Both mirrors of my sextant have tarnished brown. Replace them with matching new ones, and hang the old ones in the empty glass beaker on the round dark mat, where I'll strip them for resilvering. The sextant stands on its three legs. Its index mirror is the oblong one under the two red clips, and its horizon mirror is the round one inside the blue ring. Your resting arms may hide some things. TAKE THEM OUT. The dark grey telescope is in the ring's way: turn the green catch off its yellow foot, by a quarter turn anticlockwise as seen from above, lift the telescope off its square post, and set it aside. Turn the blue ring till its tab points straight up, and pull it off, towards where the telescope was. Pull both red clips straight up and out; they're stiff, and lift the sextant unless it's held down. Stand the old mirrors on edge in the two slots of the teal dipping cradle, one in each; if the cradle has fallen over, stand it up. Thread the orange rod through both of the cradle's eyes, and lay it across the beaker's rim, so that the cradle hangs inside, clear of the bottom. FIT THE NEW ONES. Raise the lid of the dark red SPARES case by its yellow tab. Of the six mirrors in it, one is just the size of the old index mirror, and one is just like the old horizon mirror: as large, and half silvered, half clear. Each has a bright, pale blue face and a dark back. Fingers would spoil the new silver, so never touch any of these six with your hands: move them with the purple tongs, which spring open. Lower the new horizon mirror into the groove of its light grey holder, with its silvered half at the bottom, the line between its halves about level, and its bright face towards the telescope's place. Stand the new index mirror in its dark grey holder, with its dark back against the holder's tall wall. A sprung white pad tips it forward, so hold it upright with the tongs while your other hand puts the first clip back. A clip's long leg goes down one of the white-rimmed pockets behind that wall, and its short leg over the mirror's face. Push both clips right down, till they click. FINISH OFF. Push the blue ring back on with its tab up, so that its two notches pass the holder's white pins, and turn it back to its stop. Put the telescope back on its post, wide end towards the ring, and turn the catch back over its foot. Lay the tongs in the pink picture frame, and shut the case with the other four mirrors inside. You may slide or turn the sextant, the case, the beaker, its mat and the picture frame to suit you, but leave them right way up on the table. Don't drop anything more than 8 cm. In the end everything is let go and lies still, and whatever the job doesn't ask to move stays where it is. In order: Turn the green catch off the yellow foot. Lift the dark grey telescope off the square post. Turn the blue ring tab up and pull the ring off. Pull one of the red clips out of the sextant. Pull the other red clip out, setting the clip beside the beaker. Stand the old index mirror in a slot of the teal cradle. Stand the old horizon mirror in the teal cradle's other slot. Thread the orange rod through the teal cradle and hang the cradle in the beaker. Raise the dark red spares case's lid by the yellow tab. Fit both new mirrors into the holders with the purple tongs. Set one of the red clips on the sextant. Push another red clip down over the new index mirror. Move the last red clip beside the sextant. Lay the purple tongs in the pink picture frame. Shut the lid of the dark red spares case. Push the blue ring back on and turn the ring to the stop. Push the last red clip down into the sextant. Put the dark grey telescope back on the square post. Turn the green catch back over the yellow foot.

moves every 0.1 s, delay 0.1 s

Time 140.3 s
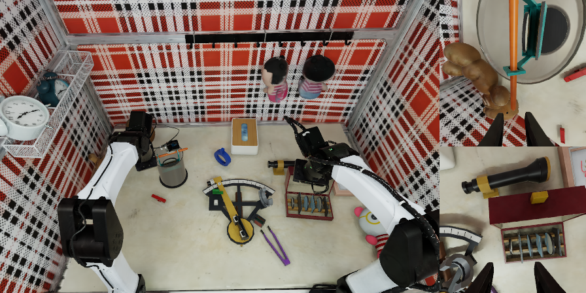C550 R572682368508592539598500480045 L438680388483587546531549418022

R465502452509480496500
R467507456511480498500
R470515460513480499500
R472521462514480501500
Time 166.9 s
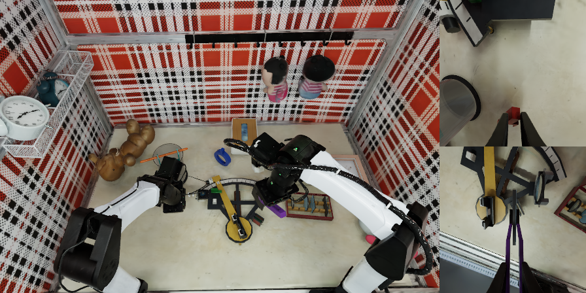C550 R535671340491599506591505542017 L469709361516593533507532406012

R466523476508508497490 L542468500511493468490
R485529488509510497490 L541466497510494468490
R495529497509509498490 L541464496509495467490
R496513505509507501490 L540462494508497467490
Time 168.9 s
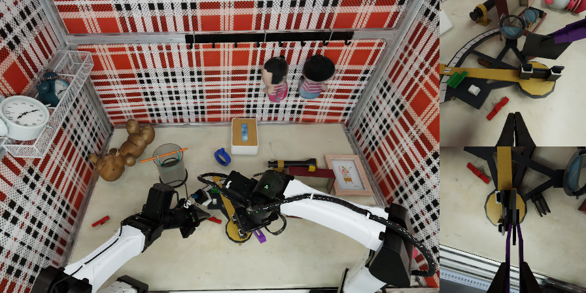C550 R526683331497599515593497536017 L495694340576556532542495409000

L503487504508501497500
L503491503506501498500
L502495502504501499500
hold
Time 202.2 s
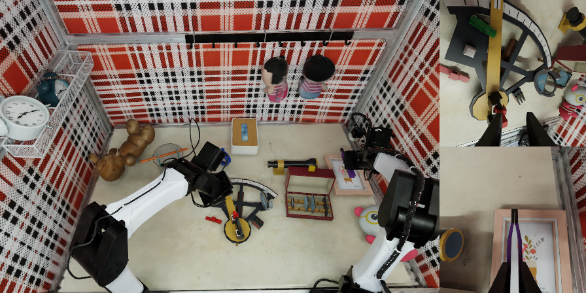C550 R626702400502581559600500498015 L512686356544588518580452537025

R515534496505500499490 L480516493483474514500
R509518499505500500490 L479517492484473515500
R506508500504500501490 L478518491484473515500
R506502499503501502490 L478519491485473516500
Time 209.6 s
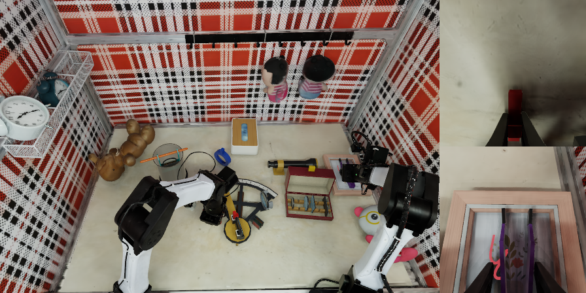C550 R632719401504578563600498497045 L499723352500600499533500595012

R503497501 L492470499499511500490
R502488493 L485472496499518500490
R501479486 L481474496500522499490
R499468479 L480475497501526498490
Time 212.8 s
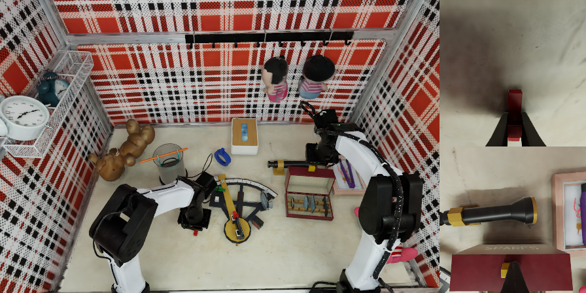C550 R589690392506595531599498488000 L484723342499600496598500482012

L497500503
L497500503
R500502500 L497500503
R500502500 L497500503
R500502500 L497500503
L497500502
R500502500 L497500502
L497500502
L497500502
L497500502
R498509502 L499500501
R497516505 L500500501
R497523507 L500500501502499500514
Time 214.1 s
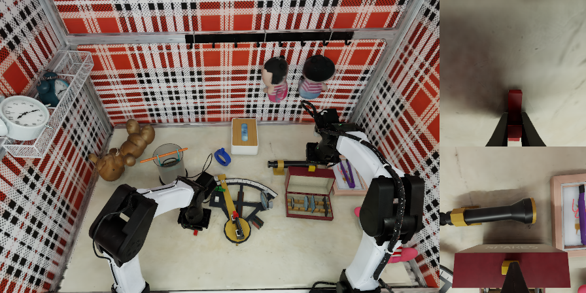C550 R589689392506594532599498488000 L484723342499600497598500482012

R497527510 L500500501502499500514
R497522509 L500499500501499500512
R497515507 L498499499
R497506498 L498499499
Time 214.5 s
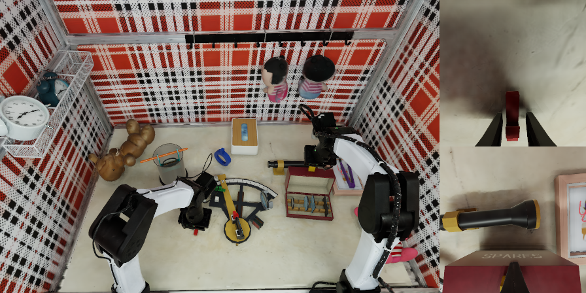C550 R589694394506594533599498488000 L484723343501600498598499482024

R497502492 L498499499
R496499486 L498499499
R496495479 L498499499
R495492472497500500500 L498486499
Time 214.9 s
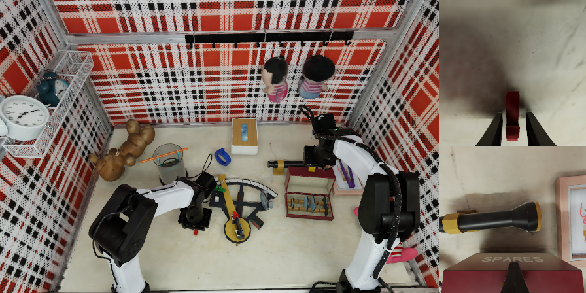C550 R589694393505594534599499488000 L484723343500600498598499483024

R495491469497500500500 L498473500
R495491465496500500500 L501461503
R496491462497500500500 L507450508503501497500
R496493460497501499500 L516445525507504493512
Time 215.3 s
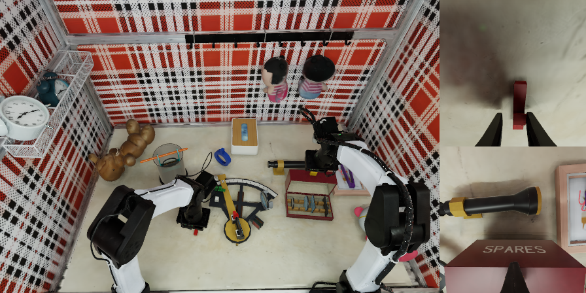C550 R587691386505594534599499489000 L483720343497600497598502483024

R496494459 L521446536508507490512
R496498460 L526450550511511488507
R498501460 L528456558512514486500
R499506461 L527466562513517486500
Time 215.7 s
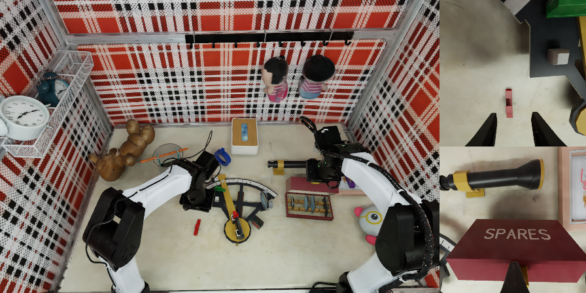C550 R585690373504594533600499490000 L489704356505599510598497478036

R500508464 L528471564514519486500
R500512467 L528472567517520487500
R499514470 L529470572521520486500
R499517475 L528472575524520487500
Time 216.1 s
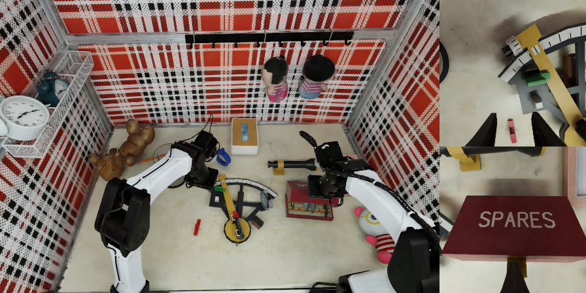C550 R584693360504595531600499490000 L494698374515597520593493464036

R500517479 L526474577525520488500
R500517485503502499500 L525478577526520489500
R501517489503502499500 L524481576526520490500
R500515493503502499500 L523488564523517491500
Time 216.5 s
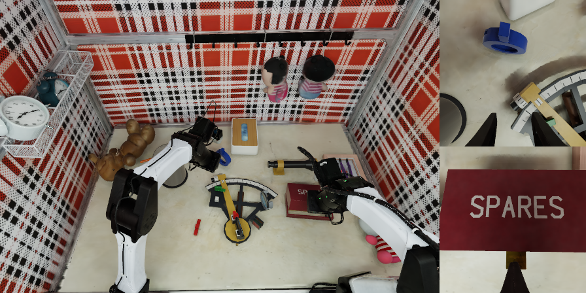C550 R583700351504596529600499490000 L498696395526590535586495450036

R501514496503502499500 L523491554519514492500
R501512498504501499500 L520488536514511493500
R501511499504501499500 L517482525511508494500
R501506501504501499500 L513478517509506494500
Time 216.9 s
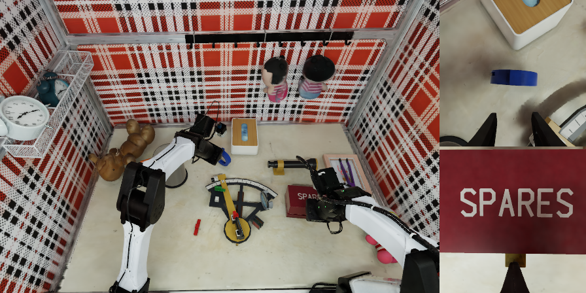C550 R583706348504596529599499490000 L501701406531585542581499442036

R501501504503501498500 L511476515509505494500
R501497505503502498500 L511478514508505494500
R501497505503502498500 L510479512507504494500
R502497504502502498500 L508481511506503495500
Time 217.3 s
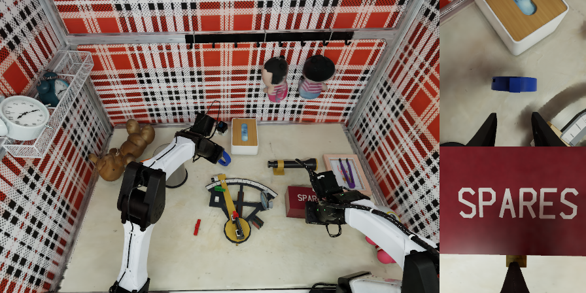C550 R583708347504595530599499490000 L503699408533583544580500440036

R502498504 L505488507504502496500
R502498503 L502494503502501498500
R501498503
R501498502
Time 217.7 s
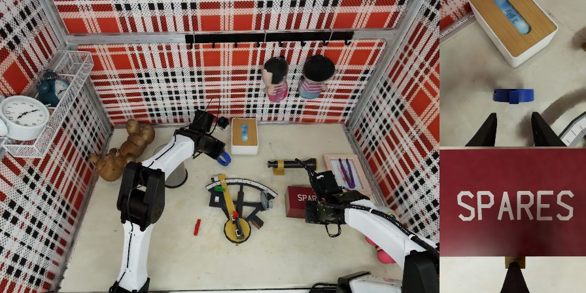C550 R583708348506595531599498488000 L504695411538580547578500438036

R500499502
R500499502
R499499501
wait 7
R500491497 L503507503500501500500
R499482494 L506515507500501499500
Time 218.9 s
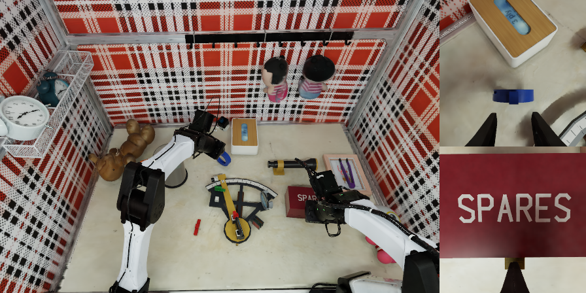C550 R583707348506595532599497488000 L504695411538580547578500438036

R499476491 L508519510
R500474487 L509523511
R502485487 L510524511
R503495488497500499500 L511519511
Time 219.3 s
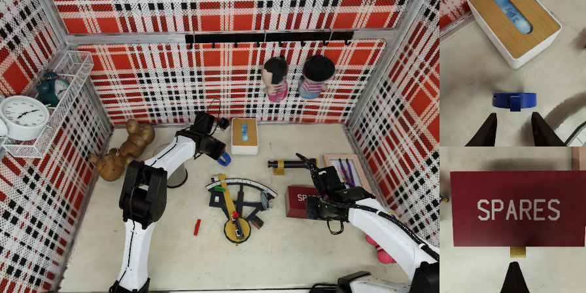C550 R582699348505594535599499489000 L505699412538580547578500438036

R504502490497500499500 L511511510
R503502492 L509506507
R503501494 L508504505
R503501494 L507505504
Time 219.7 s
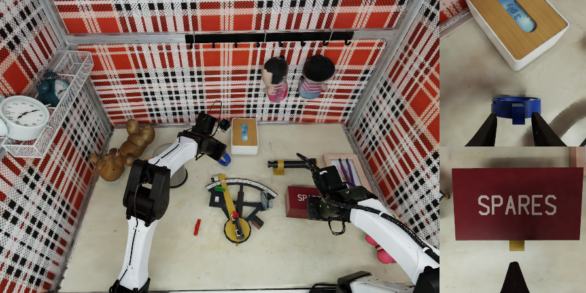C550 R582699347505594533599498489000 L506702414538580547578500438036

R502502495 L507505503
R502502496 L507505503
R502503497 L505506502
R502503497 L503504501
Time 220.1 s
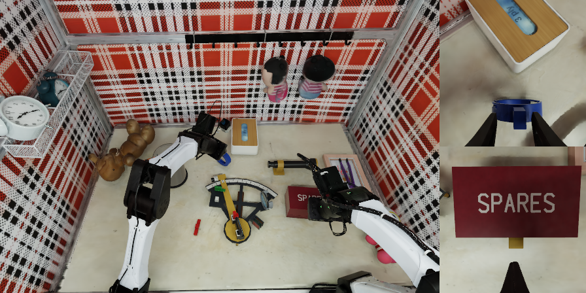C550 R582698346505594533599498489000 L506702415538579548578500438036

R501503498 L503502500
R501502498 L503499500
L502498500
hold
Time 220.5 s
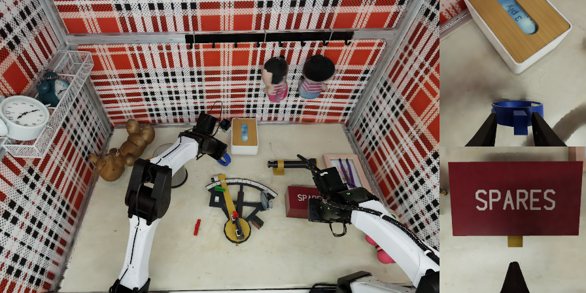C550 R583699346506594532599498489000 L507703416538579547578500438036

hold
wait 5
R499497503500495497500 L501500498
R498494505500491494500 L503499497501501501500
R496489509500485490527 L503499497
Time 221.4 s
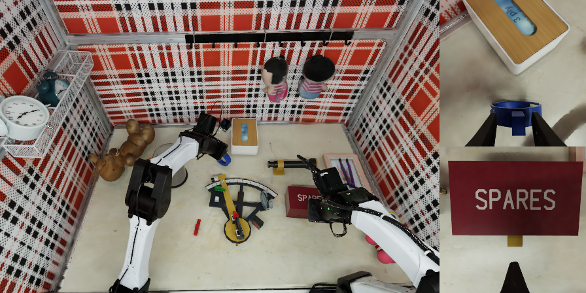C550 R583699345506594532599497490000 L507703415539579547578499437036

R492485513500480487527 L502499498
R489482517501476486518 L499500499501500501464
R489482517500475485500 L497500500501500501464
R489484516500475485500 L497500500501500501485
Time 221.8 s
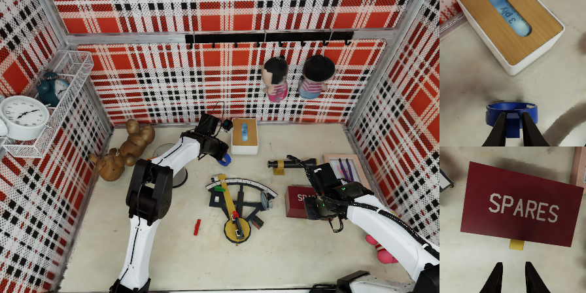C550 R581696348510594534599486510026 L509703415539579547577499436014

R487484517499475485500 L497500500501500501490
R485485517499475485500 L497500500500499501490
R483485517499475485500 L497499500500499501490
R481486517499474485500 L497500500
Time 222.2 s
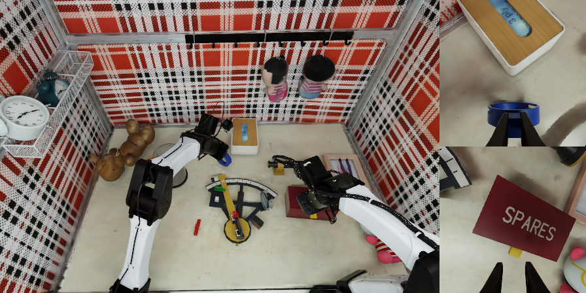C550 R576692353514592536590473534026 L509703415539579547577499436012

R480487517498474485500 L497500500
R478488517498474485500 L497499500
R477489517498474486500 L498500499
R474491515498474486500 L499487499
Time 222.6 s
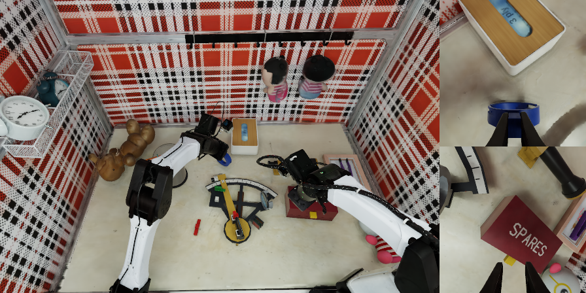C550 R570688357517591539574462556026 L509703415539579547577500437012

R473492515497474486500 L499474499
R470493515497474486500 L499475499
R469494515497474487500 L500477500
R467495513497474487500 L500484500
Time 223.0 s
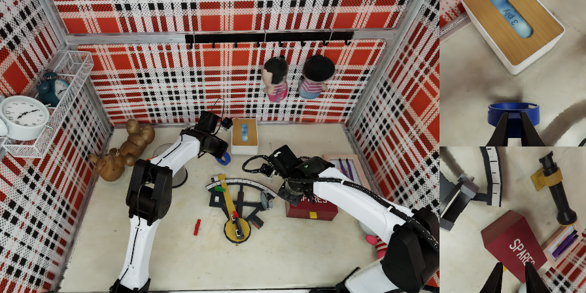C550 R561686362518589541551456574026 L508700415537580547578500437012

R465497511497474487500 L500486500
R463499510497474487500 L501485501
R462501509496474487500 L502484502503501498490
R461502507496474487500 L502484502503501498490
